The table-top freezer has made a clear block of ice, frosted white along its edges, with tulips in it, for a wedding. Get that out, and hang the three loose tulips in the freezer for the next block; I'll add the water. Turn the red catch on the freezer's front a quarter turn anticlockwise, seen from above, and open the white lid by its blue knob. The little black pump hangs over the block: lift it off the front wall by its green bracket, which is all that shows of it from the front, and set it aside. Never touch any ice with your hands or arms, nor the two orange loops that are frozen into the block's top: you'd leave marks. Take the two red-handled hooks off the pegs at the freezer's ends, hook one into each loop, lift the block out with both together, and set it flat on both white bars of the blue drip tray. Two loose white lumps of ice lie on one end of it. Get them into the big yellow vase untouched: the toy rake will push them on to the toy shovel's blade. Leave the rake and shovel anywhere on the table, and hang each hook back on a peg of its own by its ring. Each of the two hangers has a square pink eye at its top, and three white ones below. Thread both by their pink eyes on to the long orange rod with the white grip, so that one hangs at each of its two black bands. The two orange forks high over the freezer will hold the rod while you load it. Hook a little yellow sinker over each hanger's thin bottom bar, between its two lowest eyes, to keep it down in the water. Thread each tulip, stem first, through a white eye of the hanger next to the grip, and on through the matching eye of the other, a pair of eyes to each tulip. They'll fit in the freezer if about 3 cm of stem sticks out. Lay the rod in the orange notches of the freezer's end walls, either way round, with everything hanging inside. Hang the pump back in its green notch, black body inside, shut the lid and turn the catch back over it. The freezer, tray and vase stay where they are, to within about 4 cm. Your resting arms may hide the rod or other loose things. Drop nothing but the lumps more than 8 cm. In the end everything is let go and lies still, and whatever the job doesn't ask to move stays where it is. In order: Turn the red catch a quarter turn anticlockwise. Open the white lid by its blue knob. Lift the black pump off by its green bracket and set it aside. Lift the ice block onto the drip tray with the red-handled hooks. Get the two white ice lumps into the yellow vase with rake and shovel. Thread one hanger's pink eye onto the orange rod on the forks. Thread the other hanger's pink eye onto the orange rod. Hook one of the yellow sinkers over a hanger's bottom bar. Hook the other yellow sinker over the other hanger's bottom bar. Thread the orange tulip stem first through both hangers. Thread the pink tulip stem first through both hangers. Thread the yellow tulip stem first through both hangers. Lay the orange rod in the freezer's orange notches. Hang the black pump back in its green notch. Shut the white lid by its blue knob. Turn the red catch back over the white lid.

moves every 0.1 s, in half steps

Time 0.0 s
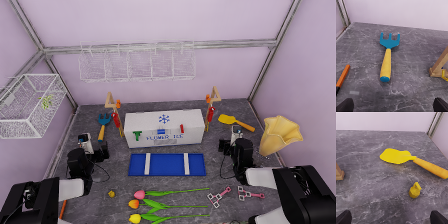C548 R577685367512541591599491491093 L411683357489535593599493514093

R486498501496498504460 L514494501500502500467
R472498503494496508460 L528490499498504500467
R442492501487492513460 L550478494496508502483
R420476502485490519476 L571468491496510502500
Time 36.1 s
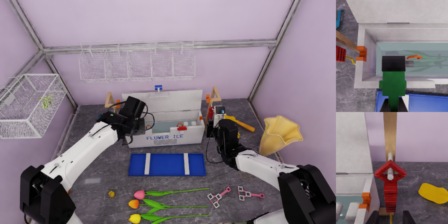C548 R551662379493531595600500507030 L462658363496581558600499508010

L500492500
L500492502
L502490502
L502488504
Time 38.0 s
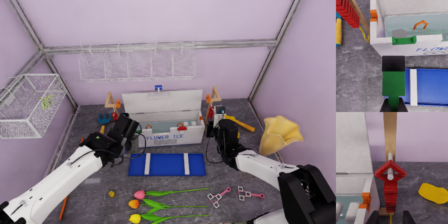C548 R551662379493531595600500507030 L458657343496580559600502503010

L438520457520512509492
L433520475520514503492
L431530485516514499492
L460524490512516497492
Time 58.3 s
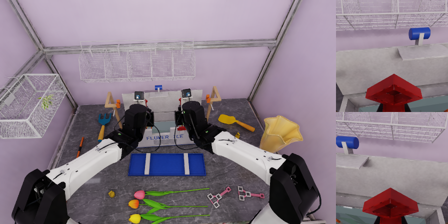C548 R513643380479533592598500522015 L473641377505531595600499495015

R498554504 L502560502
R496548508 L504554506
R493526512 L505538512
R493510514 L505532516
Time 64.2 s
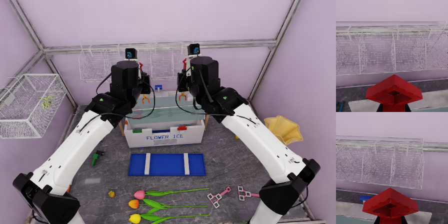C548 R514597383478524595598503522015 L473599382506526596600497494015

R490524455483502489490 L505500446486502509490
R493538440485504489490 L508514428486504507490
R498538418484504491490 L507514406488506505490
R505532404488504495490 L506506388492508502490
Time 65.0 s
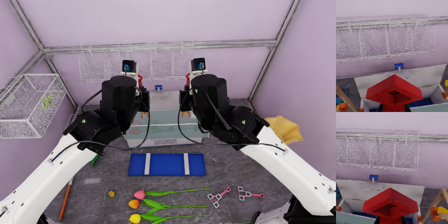C548 R515596357481527594598502519015 L475597357511528595599500489015

R501578430488510493490 L508564416492504502490
R503586438490510494490 L506568428494502500490
R503588444492510494490 L505566436
R502592460494510494490 L500572454
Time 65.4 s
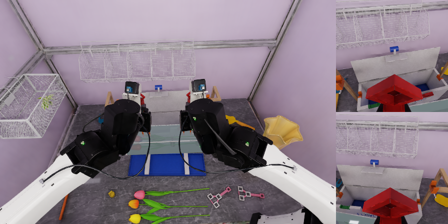C548 R516605346482530594598501518015 L477607346513531594599501486015

R499594472496510496490 L498578468498498498490
R499602490496510496490 L495586484
R498606498496508496490 L496592492
R498608504498508496490 L496592494
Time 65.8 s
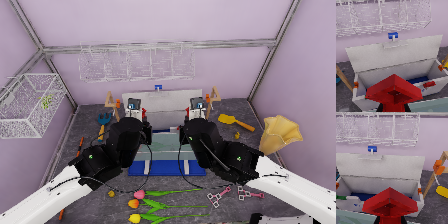C548 R516619343484531594599501517015 L477621344514533594599501485015

R496608504498506496490 L496592494
R498604504500506496490 L496586494
R498594502500506496490 L494576494
R500570502 L494552494504498496490
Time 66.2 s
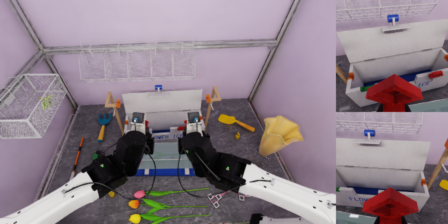C548 R516633343484532593599500516015 L478635344513534593599501485015

R500558502 L494540494504498496490
R500552500 L494534494504498496490
R500550500 L494530494
R498552498 L496532492
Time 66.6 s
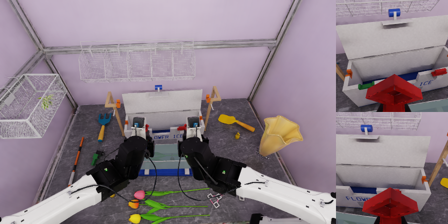C548 R517638344486530594599501515015 L477639344513532594599501487015

R498548498 L496532492
R498546498 L497528490
R496546498496500494490 L497528490
R496546498496500494490 L499528490
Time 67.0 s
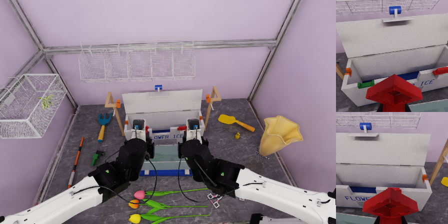C548 R517640344486529595599501514015 L477641344512531594599500487015

R496548498496500494490 L498532492
R496546498494500494490 L498530492
R496546498494500494490 L498530492
R496546498494500494490 L500534490
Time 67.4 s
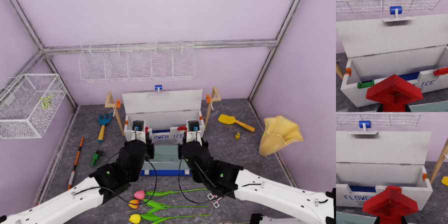C548 R517642344486529595599502514015 L477642344512530595599500488015

R496546498494500494490 L500534490
R496542498494500494490 L501534488
R494538498494500494490 L500534490494502502490
R494536498494500494490 L501534488494502504490
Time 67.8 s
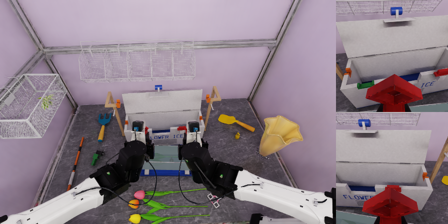C548 R517643344486529595599502514015 L477642344512529595599499488015

R494538498494500494490 L500532490494504504490
R494536498494500494490 L500532490494504504490
R494532498494500494490 L500532490494504504490
R494530498494500494490 L499530490492502506490
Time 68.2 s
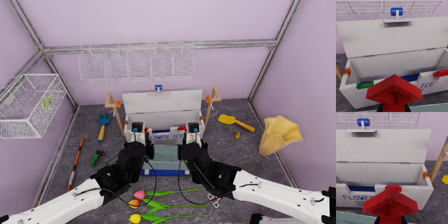C548 R517644344487528595599502513015 L477643344512527595599498488015

R496528496494498492490 L499528490492502506490
R500524496494498492490 L498526492492502508490
R502520496494498492490 L498524492492502508490
R502518496495498490490 L498522494492502508490
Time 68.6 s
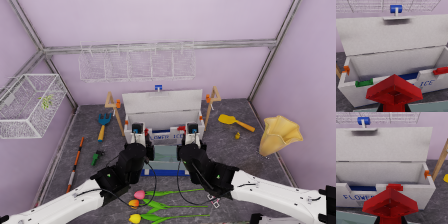C548 R516645344486529595599503513015 L477644344513528595599498487015

R502518496495498490490 L496518496494500506490
R504516496495498490490 L496512498496500506490
R504514498496500492490 L496508498
R506510498498500494490 L496504500
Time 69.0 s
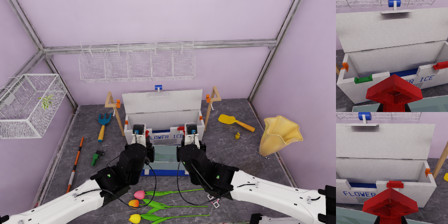C548 R516646343486531594599501514015 L477646343514531594599499486015

R506506500
R504504500
hold
R502496502
R502496502
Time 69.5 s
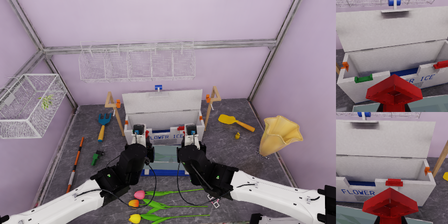C548 R516647343486531594599500515015 L477646343513532594599499486015

R502496502
R502496502
R502496502
R502496502
R502496498 L498498498
R502496494 L498498494
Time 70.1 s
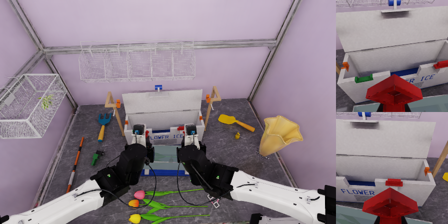C548 R516647343486531594599499515015 L477646343513531594599500486015

R501498484500504502490 L499498484500502500490
R499498474500506502490 L501498476
R501498470500508502490 L499500474
R507494474500510502490 L499500478500502500490
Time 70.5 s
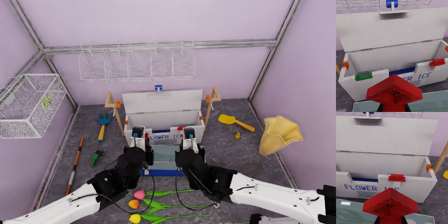C548 R515648340486532594599498515015 L477645340515530594599499484015

R513468485502510504490 L497484484
R515446489502508502490 L495464490
R524430497502506504490 L484450497498496500490
R536420506504506506490 L474434505
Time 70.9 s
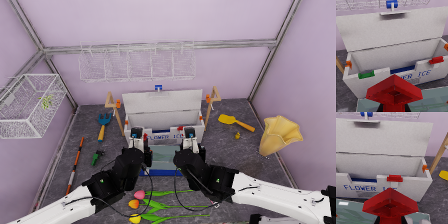C548 R516644338488532594599498513015 L476642337515531594599501484015

R561436521504506506490 L451444516502490496490
R576456538 L431464525500486498490
R574474542 L428484528498486500490
R566490539 L430492529498490502490
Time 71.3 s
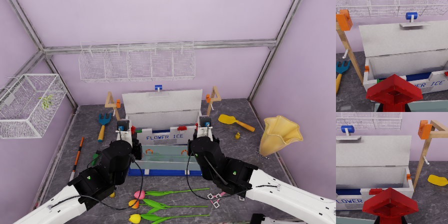C548 R527637344493530595600500507015 L466637340508530595600499492015

R560498539500494498490 L432494529498492500490
R562496543500494500490 L428496530498492500490
R537488528502492502490 L455502522
R533488530504490504490 L459512522496498500490
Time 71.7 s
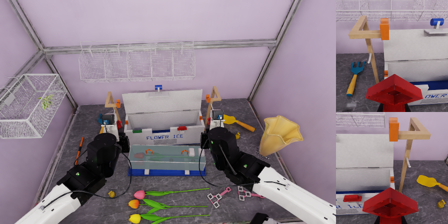C548 R539639351496533594600498505015 L452635345499529596600500502015

R536490534506490504490 L455518526496498500490
R552494543506494504490 L442518531498494500490
R548508544506494504490 L446528537500494500490
R534518544508490506490 L458538542502498498490
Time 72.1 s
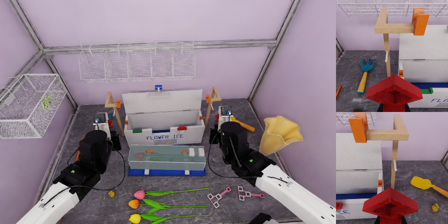C548 R548641357498534594600497503015 L443639348492532594600501508015

R518520535508488506490 L474538539
R502536534508490504490 L488552537
R490546536508490504490 L500554538506506496490
R490554536508492504490 L502560538508504494490
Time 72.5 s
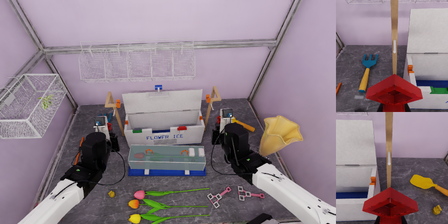C548 R552652362496536593600497506015 L438651353490535593600502510015

R492554544510494506490 L502558548508504494490
R492540548514496507490 L501544552512504495490
R490522546516496509490 L503524552514504495490
R490500548516496509490 L503506552514504495490
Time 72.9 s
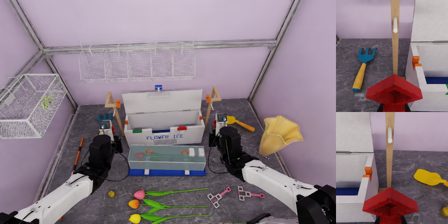C548 R552664368495538593600497506015 L437663358490536593600502510015

R492482548516496509490 L503490552514504495490
R492476548514496507490 L501484552512504495490
R490470546514496507490 L502480550512504497490
R488462541514496507490 L504470546512504495490
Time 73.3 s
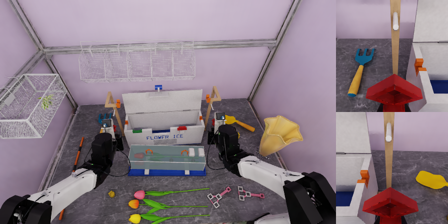C548 R552667372495537593600497507015 L437666362490536593600502509015

R490462538514498507490 L504468542512502495490
R492464534512498507490 L504470540512502497490
R492468534512498505490 L504474540510502497490
R494470534510498504490 L502478538508502496490
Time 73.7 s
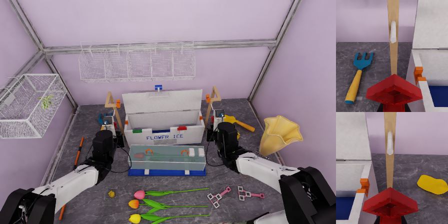C548 R551666376494536593600498507015 L437665366491534593600502509015

R493470530510498504490 L500478534508502496490
R495470524510498504490 L501476530508502496490
R495470518510498504490 L501478524508502496490
R495470516510498504490 L503478522508504496490
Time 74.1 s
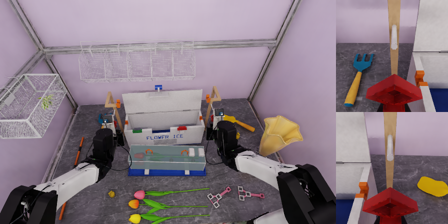C548 R551666377494536593600498507015 L437664367490534594600502510015

R495472516510498504490 L503480522508504496490
R495472516510498504490 L503480522508502496490
R495474514510498504490 L503482518506502496490
R498482510506500504490 L503486510
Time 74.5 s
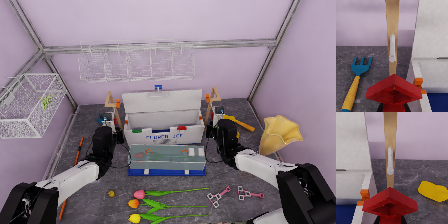C548 R551663379493532595600499507015 L437662370492532594600500509015

R498492504 L502492504
hold
hold
R500504500
hold
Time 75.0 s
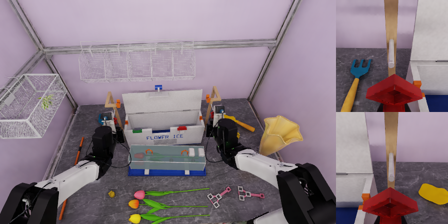C548 R550662380493531595600499507015 L437662370492531595600500508015

hold
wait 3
R500500502 L498502504
R500500506498498500490 L496502508
R499498514 L495502514
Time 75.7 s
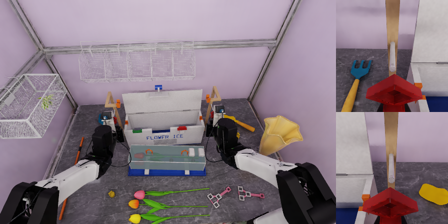C548 R550662380493531595600500507015 L437661371492531595600500508015

R501500520 L495502518496500500490
R501506522 L497502522
R501510522494498498490 L499504522
R499512522494498498490 L501510522
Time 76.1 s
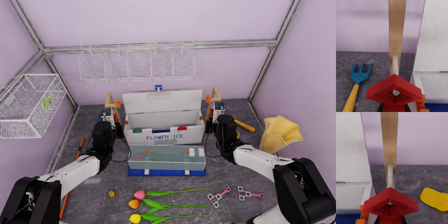C548 R550661384493531595600501508015 L436660375492530595600499509015

R499510524 L501516520
R499510516 L499514514
R501510514 L497510514
R501508514 L499508514
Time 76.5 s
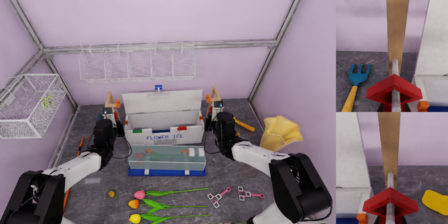C548 R550662387492532595600501508015 L436661378492531595600499509015

R501508512 L499508512
R502514508 L502512508
R502516502 L502514502
R502516500 L502516500
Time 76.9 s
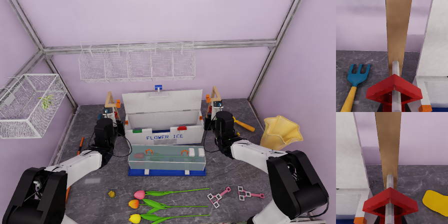C548 R550663389492533594600501508015 L436663379492533594600499509015

R502516500 L502516500
R502512500 L502512500
R502512498 L502510498
R502510496 L500510496
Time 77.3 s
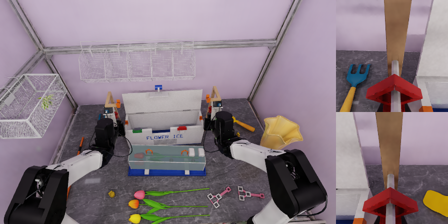C548 R550664389492532594600501508015 L436663380492532594600499509015

R502510496 L500510496
R502512496 L500510496
R504510496 L500512496
R504512496 L500514494
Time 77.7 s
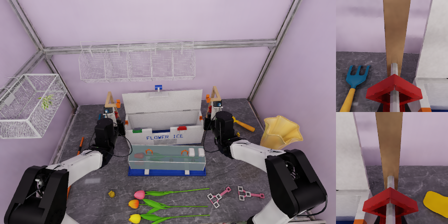C548 R550664389492532595600501508015 L436663380492531595600499509015

R502514496 L500514494
R502512496 L500512496
R500508496 L500504498
R500504498
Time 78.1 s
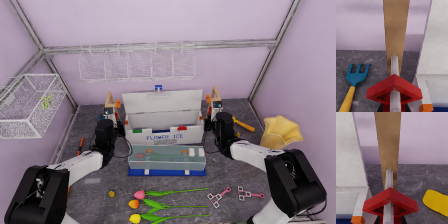C548 R550665389492532594600500508015 L436664380492532594600499508015

hold
hold
R500502498500500500524 L500502498500498500526
R500502498500500500524 L500502498500498500526
R500500500500500500520 L500502498500498500520
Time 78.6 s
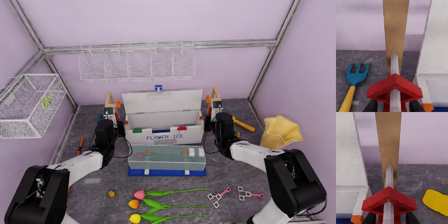C548 R550665389492532594600500508037 L436664379492532594600500508039

hold
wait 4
R501494484 L501494488
R504488466 L501490476
R509474440502498498500 L500482450502502500500
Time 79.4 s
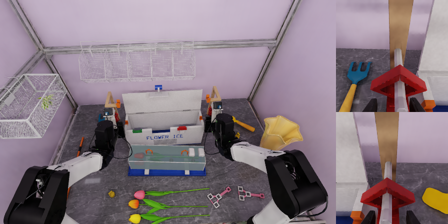C548 R551666387492533594600500508038 L435665378491533594600500509039

R516458423504496496500 L502474428
R514448423506496496500 L502468424504504500500
R518444425510492493500 L495478430510508502500
R522452427511488489500 L485496433510510502500
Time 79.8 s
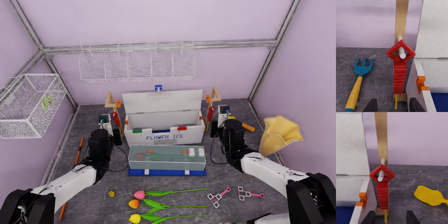C548 R554658377492529595600499509038 L435661367492530595600499508039

R526460423509486484500 L481514431510514504500
R529468437505488482500 L470522462504514502500
R530478451503490480500 L458522492500512500500
R526492463499492480500 L461524514494512500500
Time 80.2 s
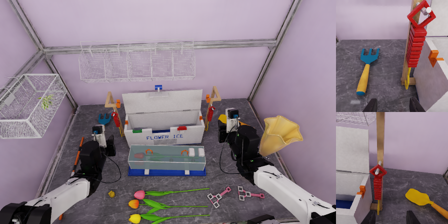C548 R559650367489522597599490514038 L427669359494532595600501506039

R525514487489498477500 L463538526488510501500
R526522505483502479500 L466546536482508501500
R529522521479506479500 L462538548482504501500
R532516536477510479500 L455532552484502499500
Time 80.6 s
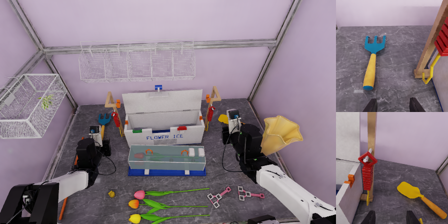C548 R564654368493531595597481513038 L420679363494542591600501507039

R536514542477512479500 L452536548484502499500
R538518542475514479500 L450548540480502499500
R546526540473516479500 L450556536478502497500
R548528538471516479500 L450556534480502497500
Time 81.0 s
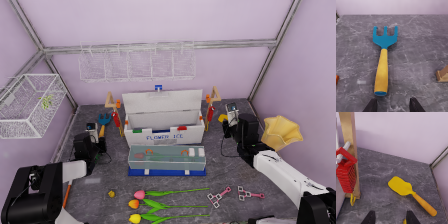C548 R569657376502542591596473511038 L411688369491551586600501510039

R548526534473516479500 L452554530482502495500
R552532537469514474500 L468548534486504495500
R556536539465512470500 L482540543490504498500
R558538541462510468500 L496520536496506498500
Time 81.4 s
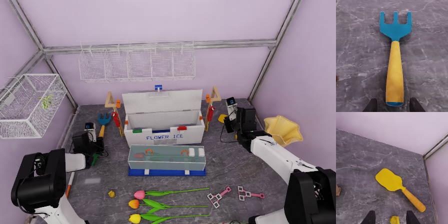C548 R576662383512554583593463510038 L405697374490557582599501511039

R556540537460506466500 L501504524498506498500
R551538531458498466500 L503494512500506498500
R549540524456494466500 L503490510
R545538520454488468500 L503492510
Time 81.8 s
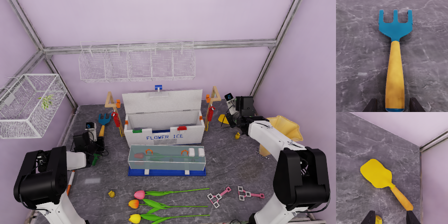C548 R584668391521566573586452518038 L405698375491558581599501511039

R539540516454484468500 L503492510
R535540512451480470500 L502492508
R534542508451478472500 L500498504
R536544502449476473500
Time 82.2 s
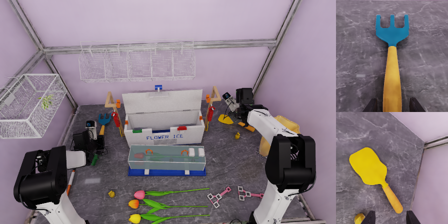C548 R589672397524575561576446536038 L405696376493557582600500508039

R536546498449474473500 L498504498
R534550492447472475500
R533552488447470479500
R533552484445468481500
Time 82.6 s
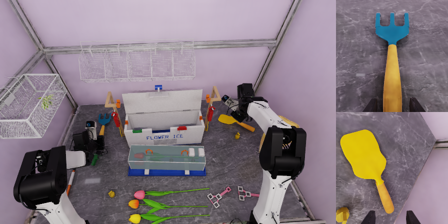C548 R595678400527584548564448556038 L405697376493558581600500508039

R533552478445468483500
R529552473447468487500
R524552467450472490500
R518546467456476494500
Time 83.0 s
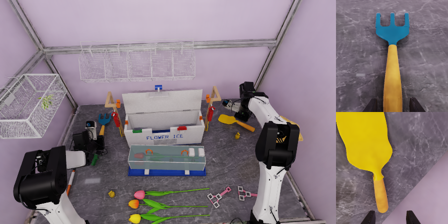C548 R601685401528590535552456573038 L405697376493558582600500508039

R510540468466482496500
R505532474476488499500
R503528478482492501500
R503528484486496501500
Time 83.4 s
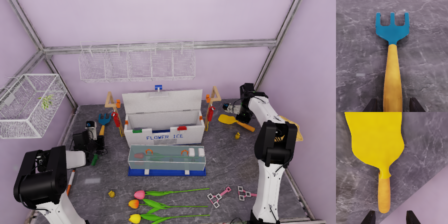C548 R602688399527592529547461579038 L405697376493558581600500508039

R503530486486498501500
R503532488488498501500
R500526490490498501500
R500516490492498502500
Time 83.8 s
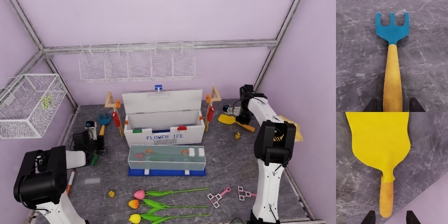C548 R603691399527592527547462580038 L405697376493558581600500508039

R499512490492500502500
R499512488492500502500
R497514488492500502500
R499514488492500502500
R499512488492500502500
